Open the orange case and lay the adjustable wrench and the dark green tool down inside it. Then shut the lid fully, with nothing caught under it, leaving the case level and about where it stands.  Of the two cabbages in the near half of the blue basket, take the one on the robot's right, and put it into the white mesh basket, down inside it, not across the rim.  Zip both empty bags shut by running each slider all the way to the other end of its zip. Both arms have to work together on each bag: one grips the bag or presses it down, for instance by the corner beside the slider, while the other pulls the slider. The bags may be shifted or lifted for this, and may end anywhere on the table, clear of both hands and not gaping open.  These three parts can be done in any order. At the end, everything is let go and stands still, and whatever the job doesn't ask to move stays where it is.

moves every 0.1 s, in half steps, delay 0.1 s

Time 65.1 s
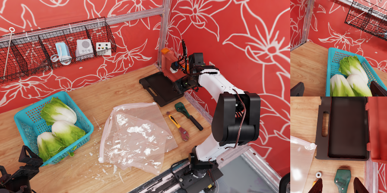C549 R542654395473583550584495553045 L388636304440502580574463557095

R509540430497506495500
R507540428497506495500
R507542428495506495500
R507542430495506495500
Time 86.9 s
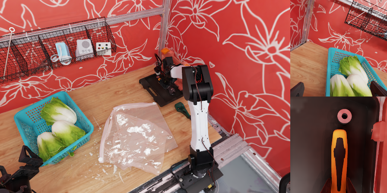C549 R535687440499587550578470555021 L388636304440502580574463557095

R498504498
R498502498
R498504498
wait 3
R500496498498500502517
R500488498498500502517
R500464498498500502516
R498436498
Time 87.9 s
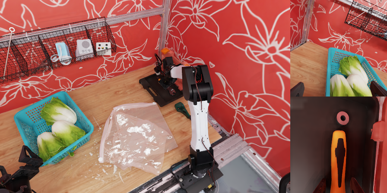C549 R536687440499587549578470555037 L388636304440502580574463557095

R498408489
R499386482
R503394450
R506406426
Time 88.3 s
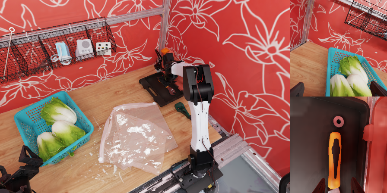C549 R536678439499587549578470555037 L388636304440502580574463557095

R507426410
R511454400
R508470402
R508474402
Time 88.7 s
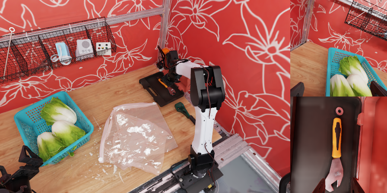C549 R539671425500588548578470555037 L388636304440502580574463557095

R503470429
R509470439505502507500
R518478436504504511500
R527490420498504512500
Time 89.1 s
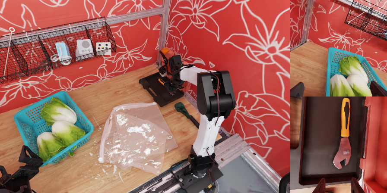C549 R541671413500588548578470555037 L388636304440502580574463557095

R522486437498504512500
R527486444499504516500
R530494438499504518500
R537504421496504520500
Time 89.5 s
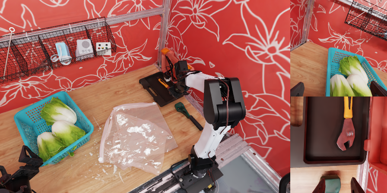C549 R547672403499589546581474552037 L388636304440502580574463557095

R526498440497502516500
R521496443499500516500
R522498439497498518500
R533506421494500519500
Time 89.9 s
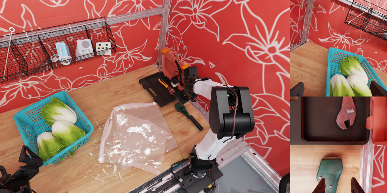C549 R554674394496589544585480549037 L388636304440502580574463557095

R522502437495498517500
R516502436495496517505
R512506435495496517505
R517510430493498517500
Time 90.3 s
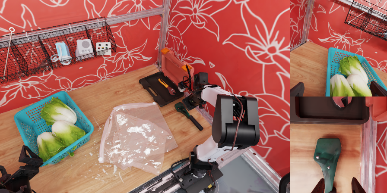C549 R561676385493590544587484547042 L388636304440502580574463557095

R512506435493498517500
R501502451495494515500
R496502457495494515500
R493500460495494513500
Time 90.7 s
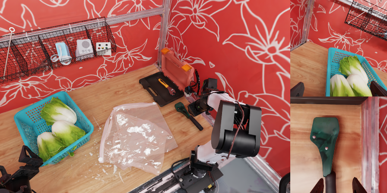C549 R566677378491590542588488545042 L388636304440502580574463557095

R493500462495494513500
R490498466495494513500
R490500468495496513500
R490500468495496513500
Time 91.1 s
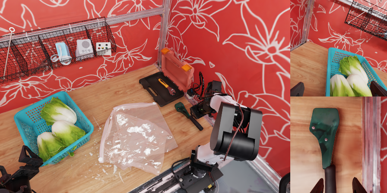C549 R568678376489590542589490545042 L388636304440502580574463557095

R490500466495496513500
R487498469495496513500
R484496475498496512500
R479496480498496512500
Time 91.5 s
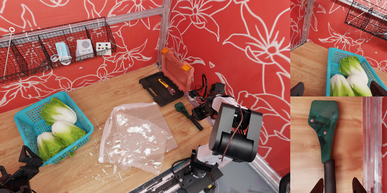C549 R569679373488590541589491545042 L388636304440502580574463557095

R479494482498496510500
R481494484498498510500
R481494484498498510500
R483496485498498510500
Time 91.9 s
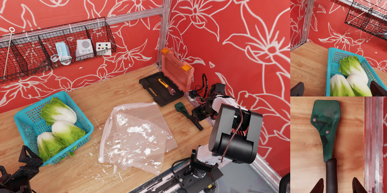C549 R568678372486590541588493546042 L388636304440502580574463557095

R488500490497498507500
R493502493
hold
hold
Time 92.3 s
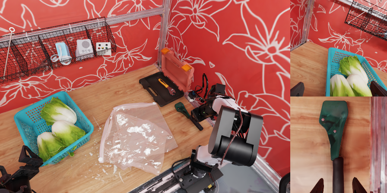C549 R566678371483590540588496547042 L388636304440502580574463557095

hold
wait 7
R500520508
R500536512
R499544514
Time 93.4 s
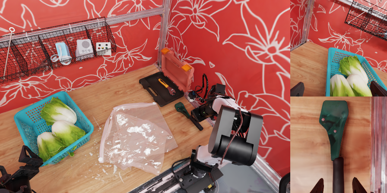C549 R567680372483590539588496547042 L388636304440502580574463557095

R497540514
R501530516
R499524516
R497518514
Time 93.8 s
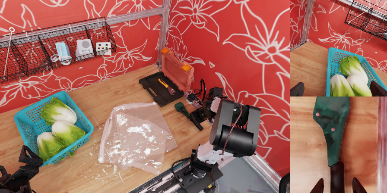C549 R567686373483590539588497547042 L388636304440502580574463557095

R496518511
R496518509
R495522507
R493522505
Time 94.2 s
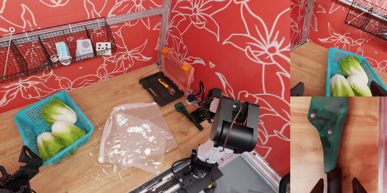C549 R567688374483590540588496547042 L388636304440502580574463557095

R495520507
R495514505
R497510504
R496506501
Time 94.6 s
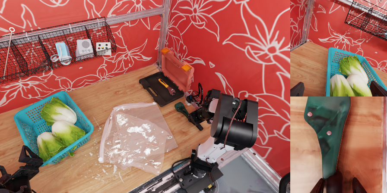C549 R567690375483590540588496547042 L388636304440502580574463557095

R496506499
R494506497
R494506497
R496506497
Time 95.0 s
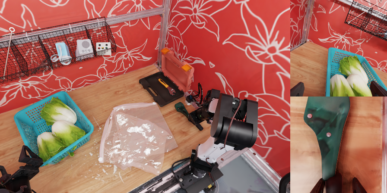C549 R566690375483590540588496547042 L388636304440502580574463557095

hold
hold
hold
hold
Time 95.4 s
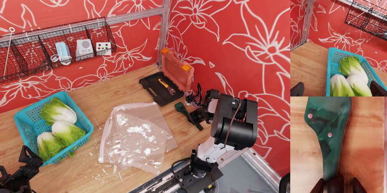C549 R566690375483590540589496546042 L388636304440502580574463557095

R501502496
R499502494
R499502494498500498460
R499502494498500498460
R501500494498500498478
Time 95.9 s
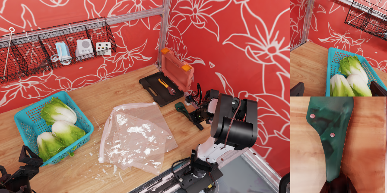C549 R566690375483590540588496547022 L388636304440502580574463557095

R503500494498500498478
R501500494498500500478
R501476494
R501450494
R503424496
R501400504
R497386526510498500490
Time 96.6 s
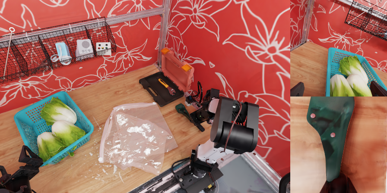C549 R566686370485593534589498546022 L388636304440502580574463557095

R491380539514498501490
R471406558512498502490
R454432573511500504490
R456452573511502506490
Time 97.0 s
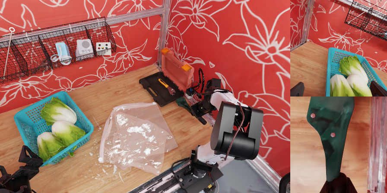C549 R563674376486593535587495548022 L388636304440502580574463557095

R456466581511506506490
R460464592513508505490
R462460597518506503490
R457456608521506506490
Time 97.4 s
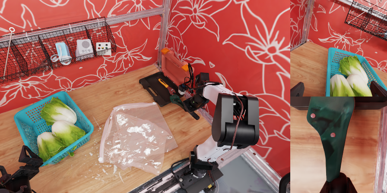C549 R555676382486594530587498549022 L388636304440502580574463557095

R454454614523508506490
R457454608521506506490
R453456611523506506490
R450456613523506506490
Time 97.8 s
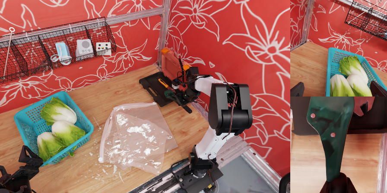C549 R548676394486594530588498547022 L388636304440502580574463557095

R454456605521506506490
R451456611521504506490
R448456612521504506490
R454458603521504506490
